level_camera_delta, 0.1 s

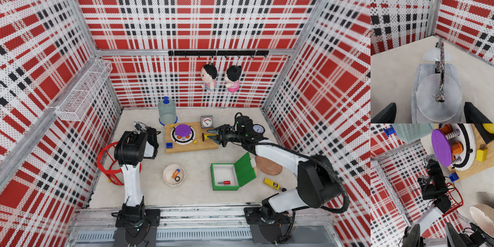R 131 634 482, -87 34 35, 15 87 -46, 31. L -285 780 613, -59 25 77, 75 -19 64, 80. Camera 837, 0 75 66, 100 -1 0

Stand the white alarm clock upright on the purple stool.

R500500500500500500501 L499503511498503500499
